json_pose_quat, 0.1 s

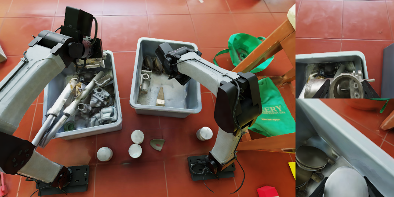R 408 -240 99, 31 -53 -79, -84 -54 3, 56. L 462 164 235, 64 1 -76, 2 -100 1, 54. Camera 40 -2 719, 38 -7 -92, -8 -100 5
{"right": {"position": [0.408, -0.240, 0.099], "rotation": [0.169, 0.832, -0.450, 0.276], "gripper": 0.056}, "left": {"position": [0.462, 0.164, 0.235], "rotation": [0.000, 0.939, 0.012, 0.343], "gripper": 0.054}}

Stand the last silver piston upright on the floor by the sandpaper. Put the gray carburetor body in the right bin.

{"right": {"position": [0.408, -0.241, 0.096], "rotation": [0.174, 0.830, -0.449, 0.280], "gripper": 0.016}, "left": {"position": [0.464, 0.163, 0.229], "rotation": [-0.003, 0.940, 0.010, 0.342], "gripper": 0.013}}
